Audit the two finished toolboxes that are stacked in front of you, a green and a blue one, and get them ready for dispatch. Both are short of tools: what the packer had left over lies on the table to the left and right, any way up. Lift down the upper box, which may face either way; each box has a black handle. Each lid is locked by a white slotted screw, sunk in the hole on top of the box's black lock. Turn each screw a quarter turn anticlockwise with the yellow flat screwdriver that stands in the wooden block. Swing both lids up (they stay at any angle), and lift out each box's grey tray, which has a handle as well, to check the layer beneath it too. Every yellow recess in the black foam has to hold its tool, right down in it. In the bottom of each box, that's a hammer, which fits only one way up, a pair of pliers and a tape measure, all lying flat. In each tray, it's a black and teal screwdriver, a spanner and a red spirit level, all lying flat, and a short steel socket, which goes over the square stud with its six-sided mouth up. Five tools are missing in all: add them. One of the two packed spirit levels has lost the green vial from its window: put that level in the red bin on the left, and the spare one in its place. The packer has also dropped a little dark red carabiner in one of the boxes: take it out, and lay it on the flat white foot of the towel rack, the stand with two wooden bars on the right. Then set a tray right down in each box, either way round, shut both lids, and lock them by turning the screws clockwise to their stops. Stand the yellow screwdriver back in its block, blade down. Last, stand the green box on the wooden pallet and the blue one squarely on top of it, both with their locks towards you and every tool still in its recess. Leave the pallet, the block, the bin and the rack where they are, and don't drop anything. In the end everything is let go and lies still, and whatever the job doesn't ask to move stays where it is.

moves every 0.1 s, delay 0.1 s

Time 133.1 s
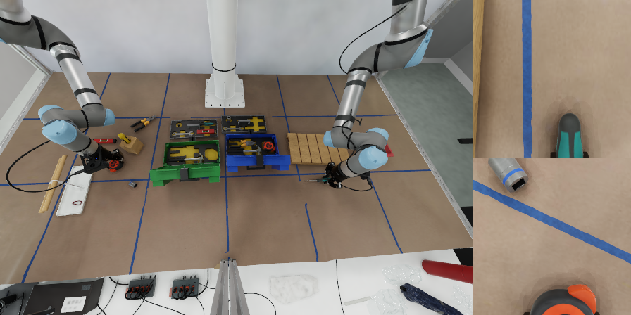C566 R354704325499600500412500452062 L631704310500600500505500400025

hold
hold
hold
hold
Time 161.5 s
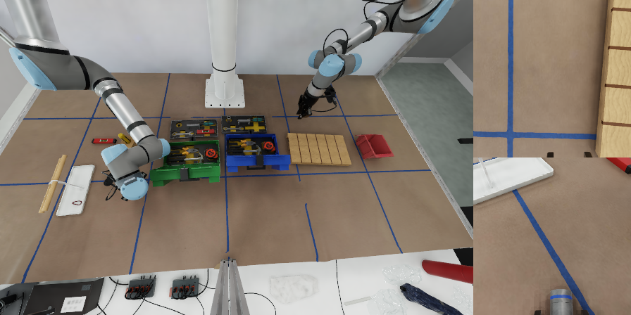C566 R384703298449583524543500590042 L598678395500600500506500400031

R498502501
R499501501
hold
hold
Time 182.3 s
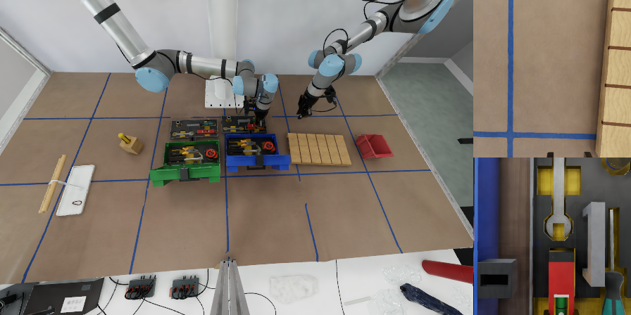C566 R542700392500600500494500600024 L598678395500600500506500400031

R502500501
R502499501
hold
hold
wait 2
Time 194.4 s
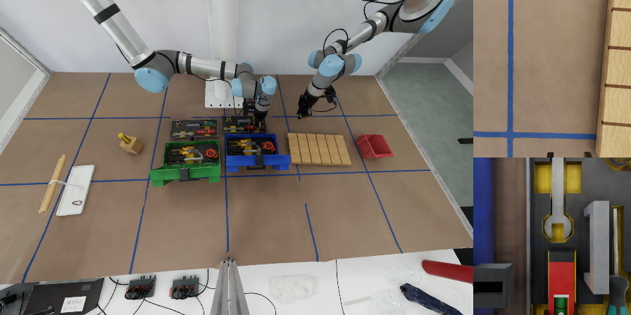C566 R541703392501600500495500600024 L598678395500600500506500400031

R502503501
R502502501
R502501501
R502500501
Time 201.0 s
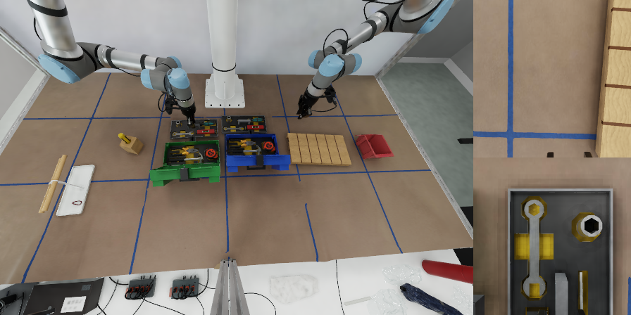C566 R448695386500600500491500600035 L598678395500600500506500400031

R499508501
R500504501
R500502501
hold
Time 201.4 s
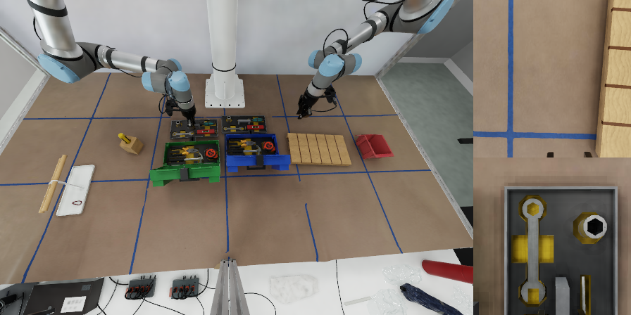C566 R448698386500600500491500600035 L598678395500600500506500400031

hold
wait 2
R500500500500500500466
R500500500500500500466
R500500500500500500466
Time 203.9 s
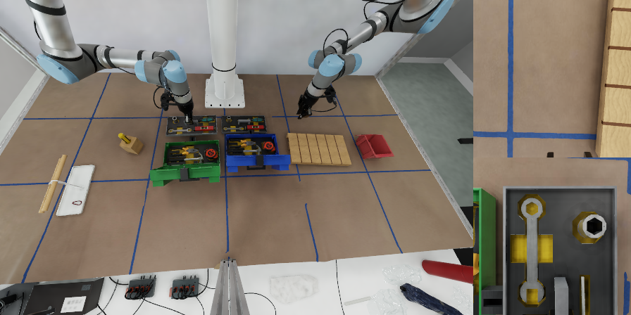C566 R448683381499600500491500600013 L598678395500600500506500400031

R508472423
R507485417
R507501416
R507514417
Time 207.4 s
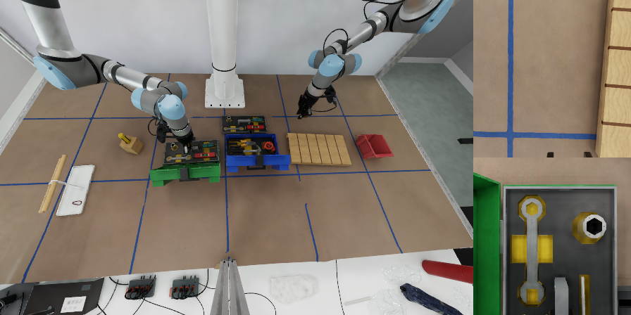C566 R452686341500600500491500600013 L598678395500600500506500400031

R499507500
R498507500
R499506500
R499505501
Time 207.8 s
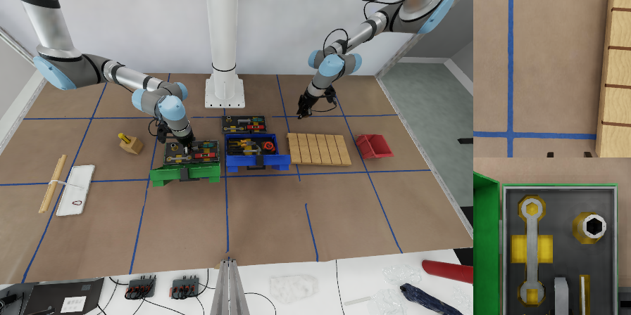C566 R452687341500600500491500600013 L598678395500600500506500400031

R499504501
R499503501
R498503501
R499503501
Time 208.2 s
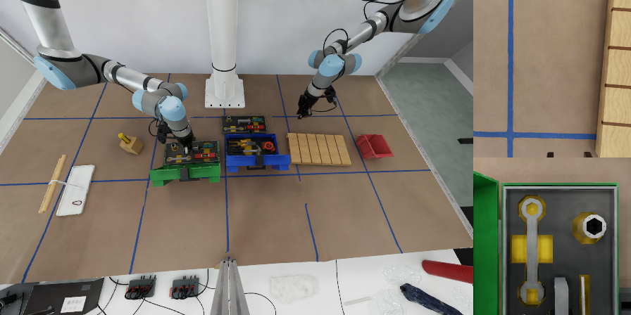C566 R452687341500600500491500600013 L598678395500600500506500400031

R499502500
hold
hold
hold
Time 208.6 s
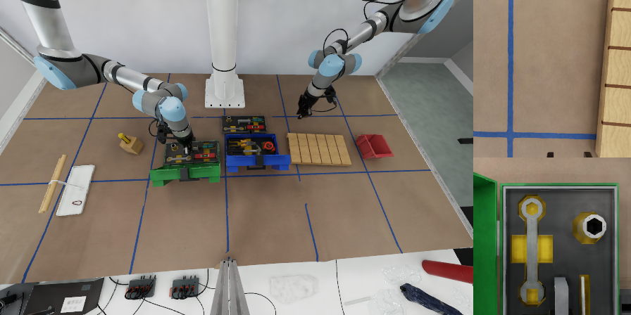C566 R452688342500600500491500600013 L598678395500600500506500400031

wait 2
R500499500500499500522 L484502500
R500499500500499500522 L469503501
R500486500500499500522 L443505502
R500473500500500500522 L421507503
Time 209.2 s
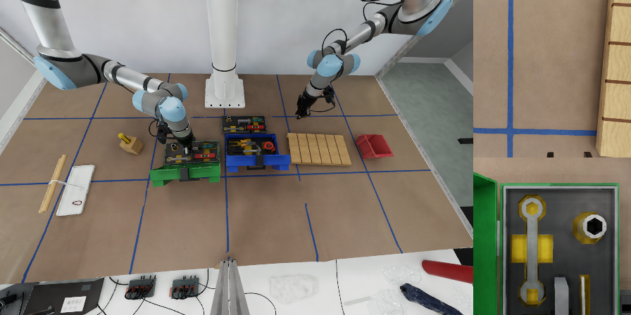C566 R452688342500600500490500600014 L595678395500600500506500400031

R501462495500493500519 L405507504
R502456489500486500500 L395508504
R503454478500471500500 L390509505
R503454469500459499500 L388510505
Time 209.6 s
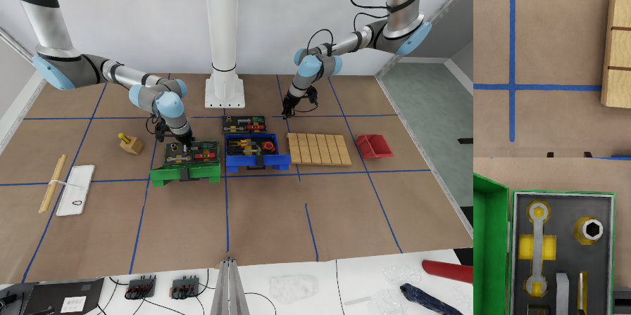C566 R452681341499600500485499599035 L574680396500600500506500400031

R504454461500448499500 L386510505
R504454457500442499500 L386509505
R504456454500438499500 L387509505
R504455452500436500500 L390509506
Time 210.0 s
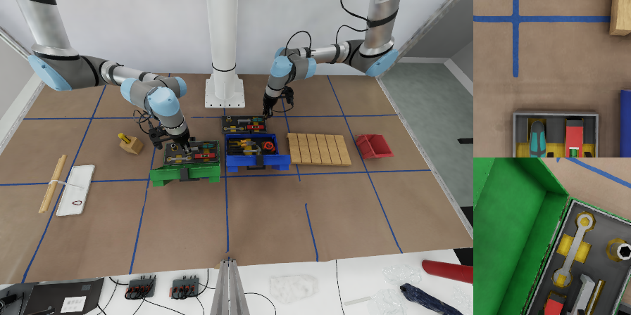C566 R453670332500600500448500585035 L547682396500600500506500400031

R504455451500435500500 L406509505
R504455451500435500500 L422510504
R504456452500436500500 L447511503
R504457454500438499500 L467513502
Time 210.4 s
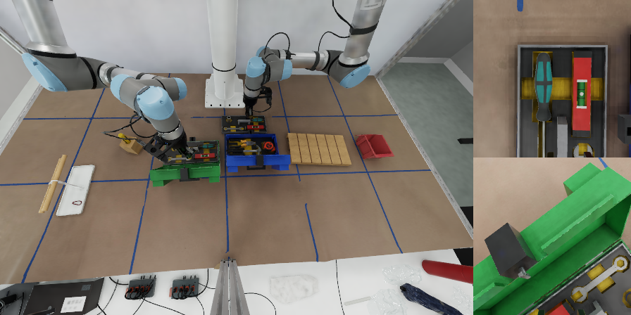C566 R454660321500600500411499546035 L523685397500600500506500400031

R503464461500448499500 L482511502
R503470467500457499500 L491508501
R502479478500471500500 L496505501
R501487486500482500500 L498503500
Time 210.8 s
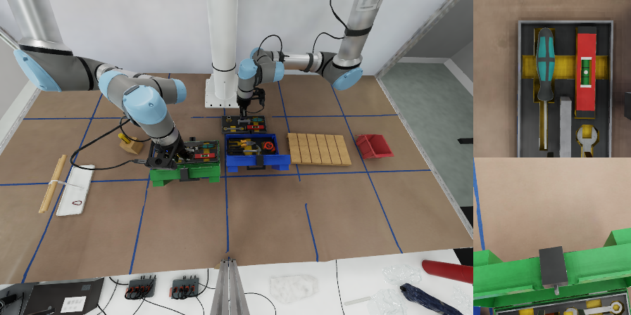C566 R455651311500600501400500502035 L518687398500600500506500400031

R501492492500490500500
R500496496500495500500
R500497498
R500498499
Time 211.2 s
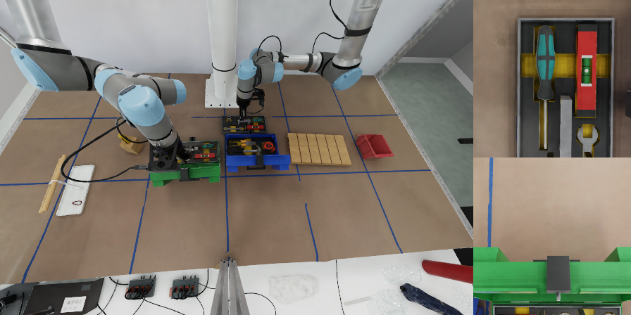C566 R455649309500600501400500490035 L517688398500600500506500400031

hold
hold
hold
hold
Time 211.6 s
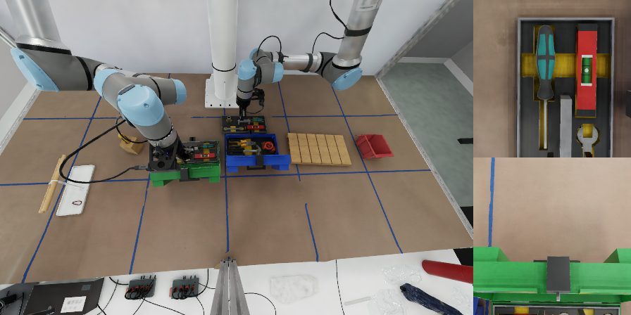C566 R455648308500600501401500489035 L517688398500600500506500400031

hold
R501508492500501500518
R502516484500501500518
R503527474499501500518
R504535466499500500518
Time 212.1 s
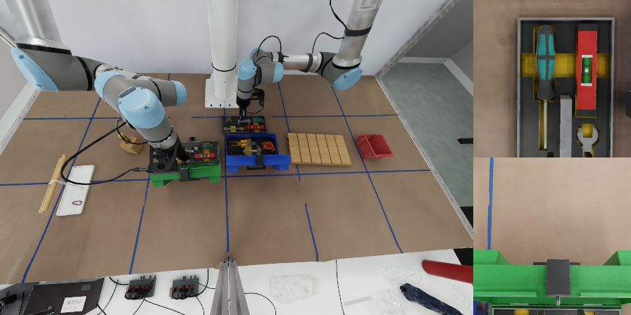C566 R455650307500600501400500490038 L517688398500600500506500400031

R503538469499500500510
R503539475
R502537484
R502535492
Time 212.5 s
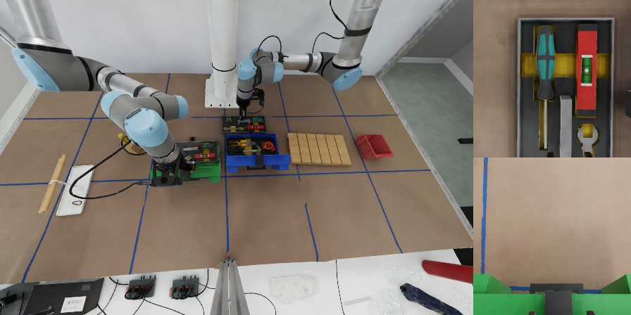C566 R456658299500600500400500491053 L517688398500600500506500400031

R502526496
R501518499
R500511500
R500507501
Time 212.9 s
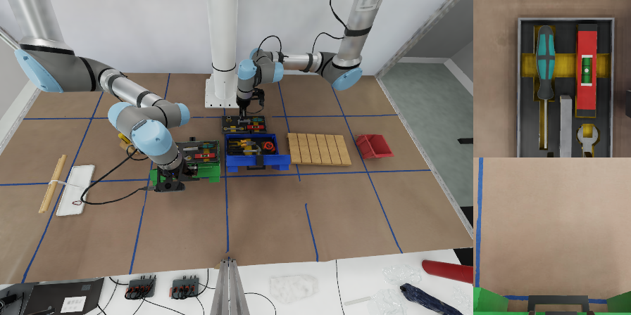C566 R457664298500600500400500490053 L517688398500600500506500400031

R499505501
R499504501
R499503501
R499502501
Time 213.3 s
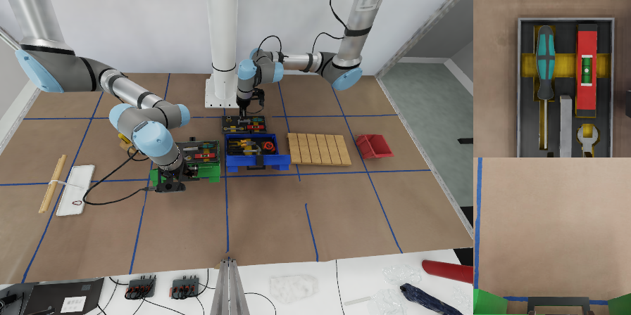C566 R456665298500600500400500490053 L517688398500600500506500400031

hold
hold
hold
hold
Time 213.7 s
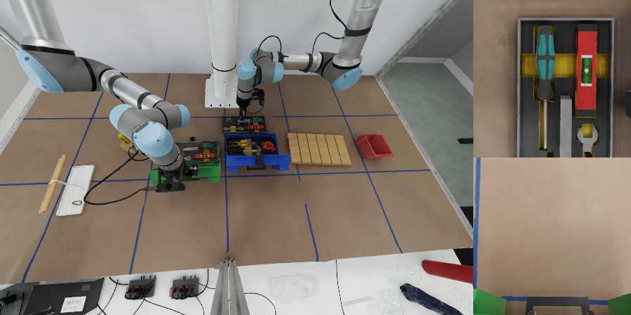C566 R456666298500600500400500490053 L517688398500600500506500400031

hold
R501499500500500500460
R501499500500500500460
R501499500500500500460
hold
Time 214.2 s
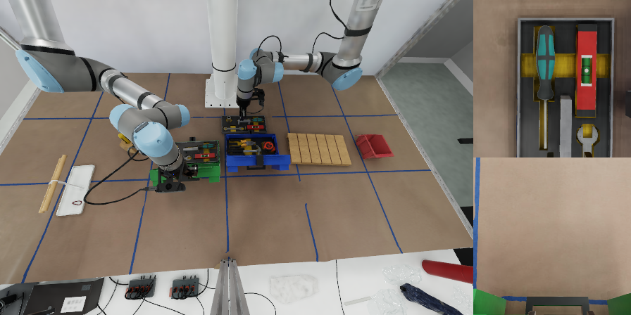C566 R456666298500600500400500490048 L517688398500600500506500400031

R501499500500500500460
R501499500500500500469
R501499500500500500469
R501499500500500500469
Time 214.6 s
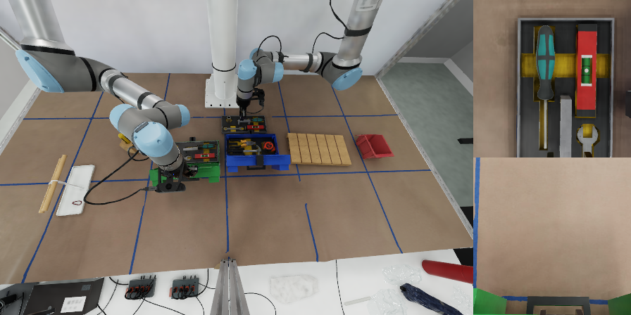C566 R456666298500600500400500490031 L517688398500600500506500400031

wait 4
R499493509
R498486520
R497481531
R494479540
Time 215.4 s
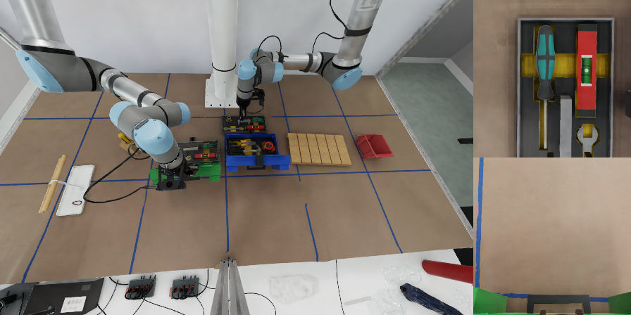C566 R457664300500600500400500490031 L517688398500600500506500400031

R494480546
R493482550
R493485553
R493489554
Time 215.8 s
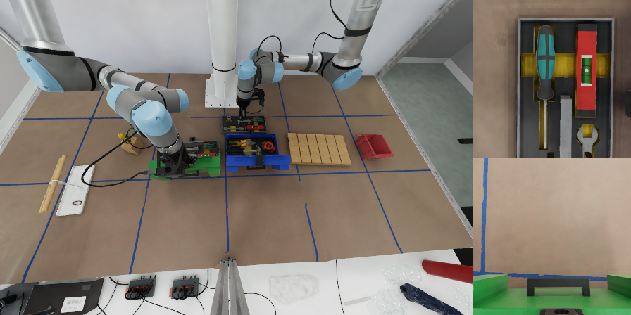C566 R456658310500600500400500490031 L517688398500600500506500400031

R493493555
R493496556
R492501556
R492504556
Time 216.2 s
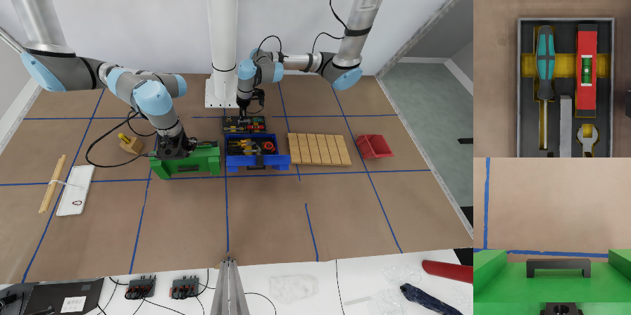C566 R454656324500600499400500490031 L517688398500600500506500400031

R492509556
R493513555
R493518554
R493522552
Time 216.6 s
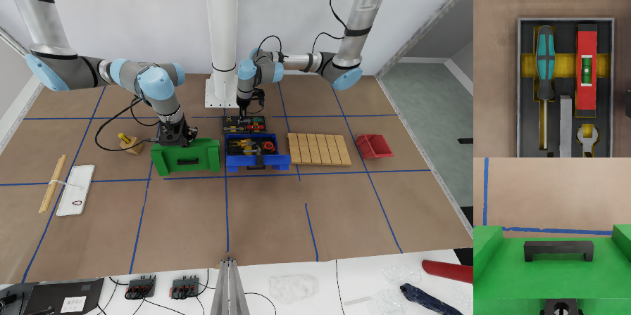C566 R453657336500600499400500490032 L517688398500600500506500400031

R493526550
R494529548
R494533546
R494536544
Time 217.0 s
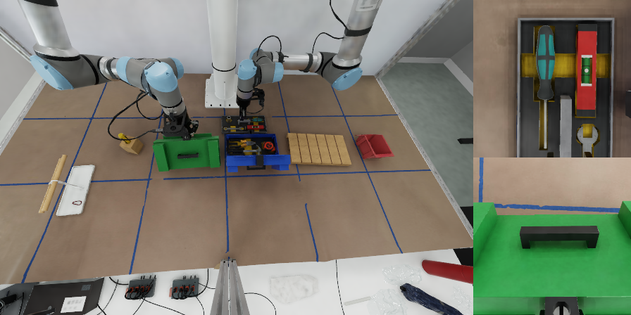C566 R452663348500600499400500490032 L517688398500600500506500400031

R494540541
R495543538
R495546534
R496548530
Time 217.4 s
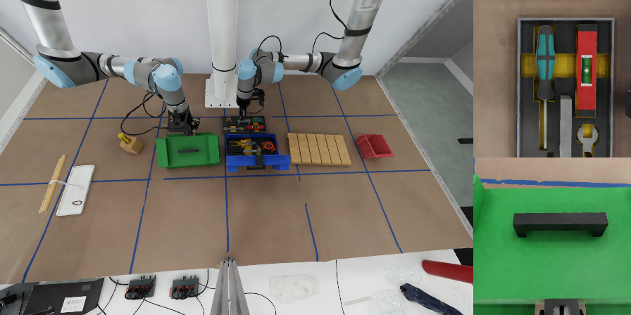C566 R451672357500600500400500490031 L517688398500600500506500400031

R496548525
R496547521
R496536515
R496525509
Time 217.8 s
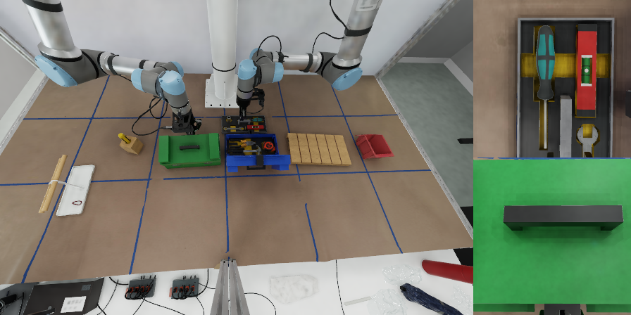C566 R451682364500600500400500490031 L517688398500600500506500400031

R496515506
R496509504
R497506503
R497505502
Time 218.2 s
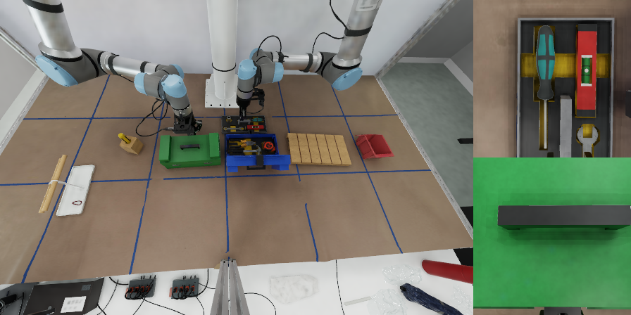C566 R451686365500600499400500490031 L517688397500600500506500400031

R497504502
R497504501
R497503501
R497503501
R497503501
R497502501
R497502501
R497501500
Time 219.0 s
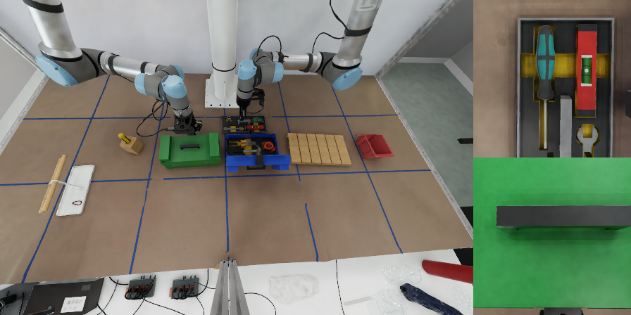C566 R451687365500600500400500490031 L517688398500600500506500400031

R498501500
R498501500
R498501500500500500527
R498501500500500500527
R498501500500500500527
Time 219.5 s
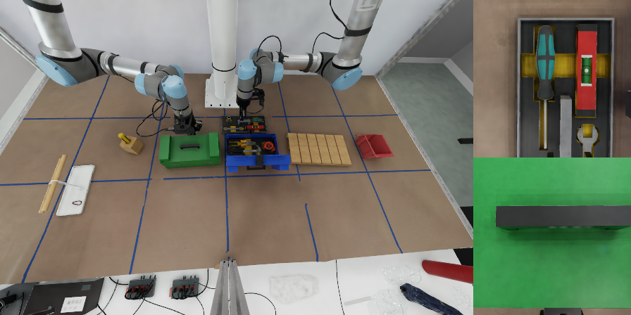C566 R450687366500600500400500490031 L517688398500600500506500400031

R499500500500500500527
R499500499500500500526
R500499499500500500510
hold
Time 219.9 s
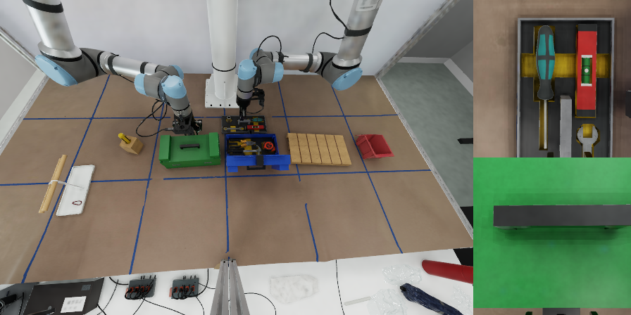C566 R450687366500600500400500490058 L517688398500600500506500400031

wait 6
R500503499
R500507498
R500510497
R500513497
R501511498
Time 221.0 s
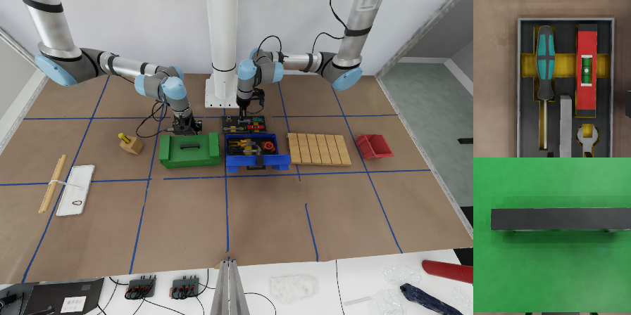C566 R450688365500600500400500490058 L517688398500600500506500400031

R501509499
R501507500
R501506500
R500505501
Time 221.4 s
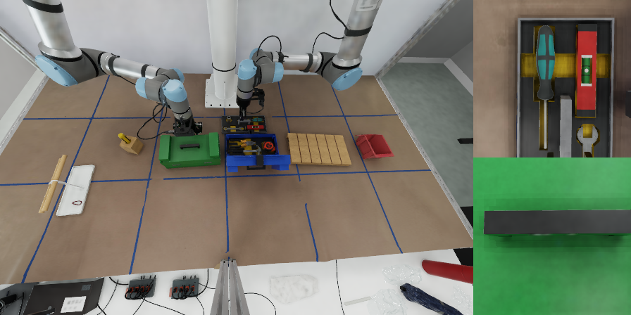C566 R450690364500600500400500490058 L517688398500600500506500400031

R500504501
R500504501
R500504501
R500504501
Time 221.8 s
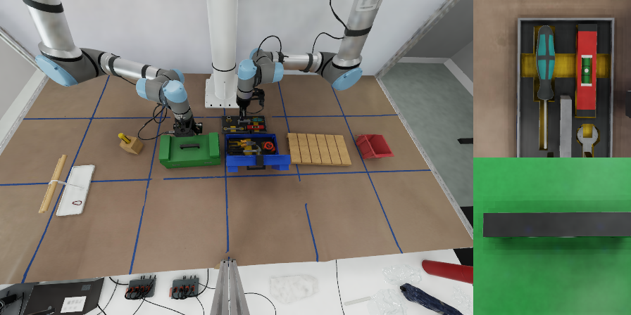C566 R450691364500600500400500490058 L517688398500600500506500400031

R500504501
R500504501
R500504501
R500504501
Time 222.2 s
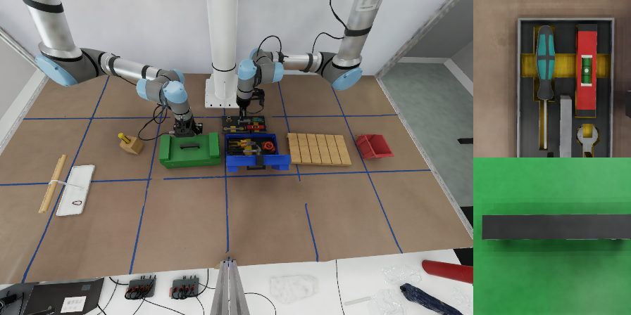C566 R450692364500600500400500490058 L517688398500600500506500400031

R500504501
R500504501
R500504501
R500504501
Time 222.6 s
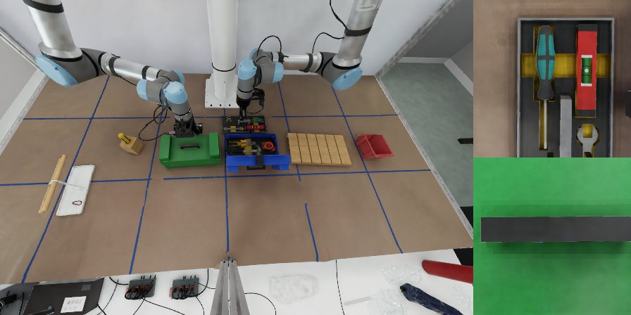C566 R450692364500600500400500490058 L517688398500600500506500400031

R500504502
R500503502
R500502502
R499502502
R499502502
R499502502
R500500500
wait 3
R500492500 L507507501
R500484500 L514513501
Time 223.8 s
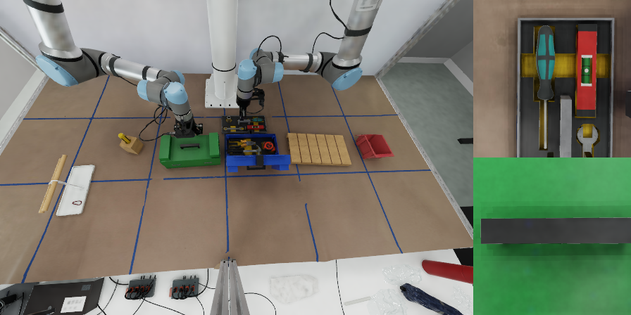C566 R450693364500600500400500490059 L517688398500600500506500400031

R500471500 L516521502
R501461500 L517526502
R501454500 L512528501
R500450501 L508529501
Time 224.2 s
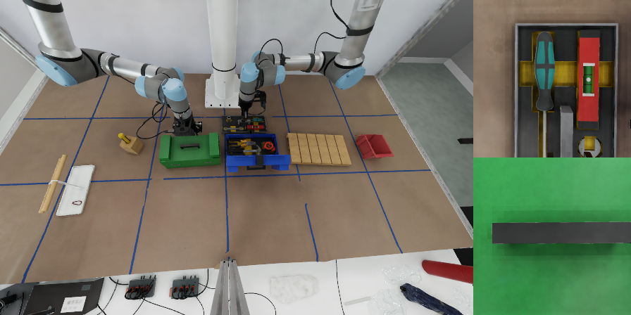C566 R450687364500600500400500490059 L520692398500600500506500400031

R492455499 L505522501
R483461498 L502515501
R462467495 L501509501
R443472492500499500500 L501505501
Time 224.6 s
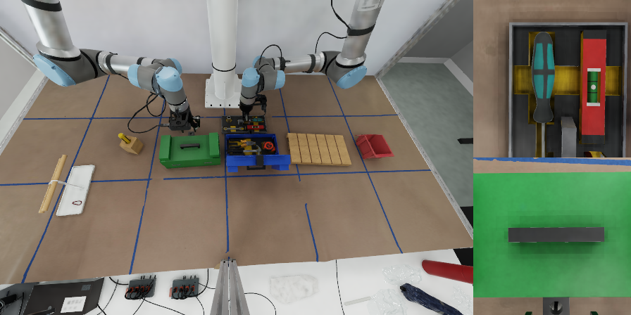C566 R448676363500600500400500490059 L522697398500600500506500400031

R425476490 L501503501
R413477488
R406479487500498500500
R403479486
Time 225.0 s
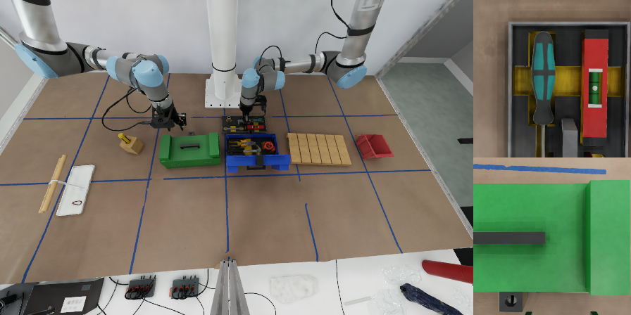C566 R429670360500600500401500490059 L522698398500600500506500400031

R401479486
R400479486
R400479486500498499500
R400479486
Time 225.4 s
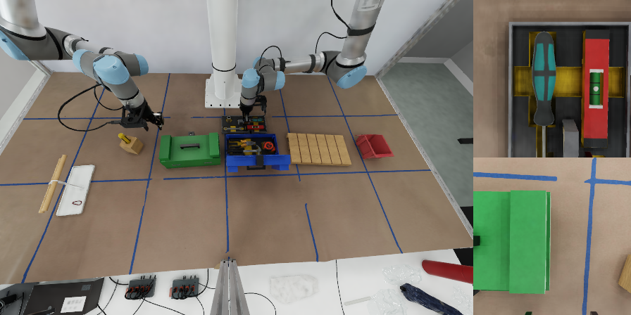C566 R408666357500600500401500488059 L522698398500600500506500400031

R402480487
R405480488
R420483490
R433486492
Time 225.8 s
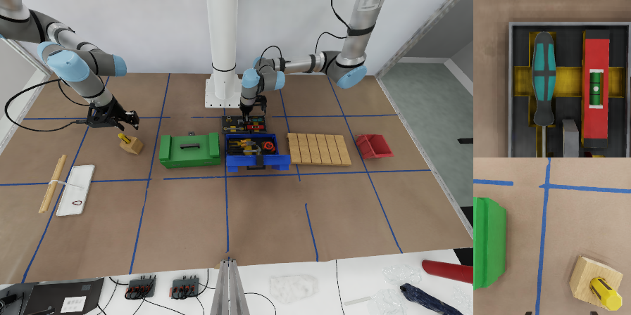C566 R385661353500600500401500487059 L522698398500600500506500400031

R455491495
R471495497
R484497499
R492499500
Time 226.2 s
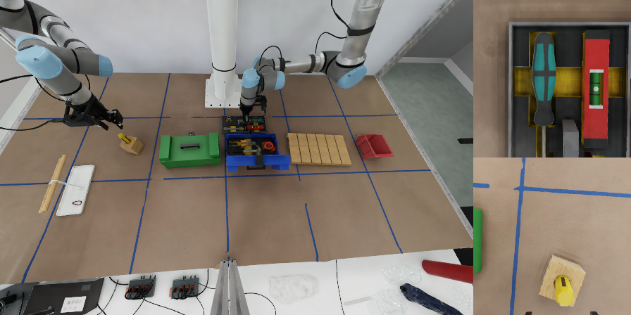C566 R372658351500600500401500487059 L522698398500600500506500400031

R496500500
hold
hold
hold
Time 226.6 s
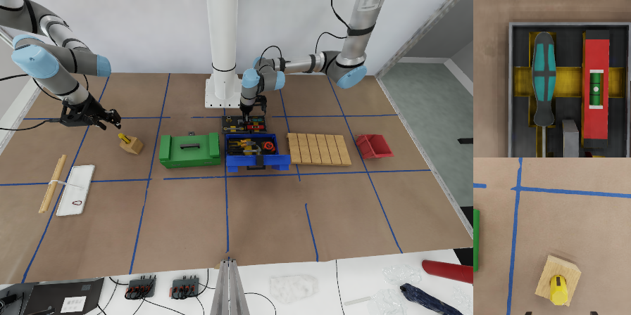C566 R371658351500600500401500487059 L522698398500600500506500400031

hold
hold
L499499499500500500469
L499499500500500500469
L500500500500500500469
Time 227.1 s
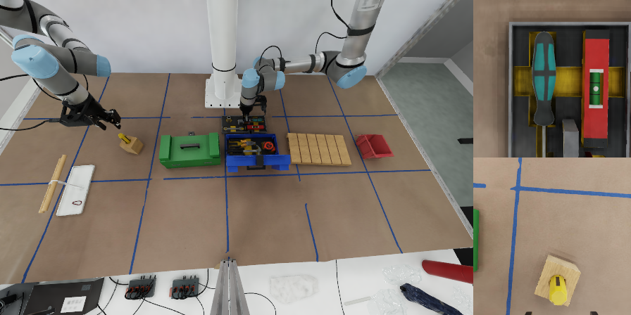C566 R370658351500600500401500487059 L522698398500600500506500400031

L500500500
L500500500500500500478
L500500500500500500487
L500500500500500500487
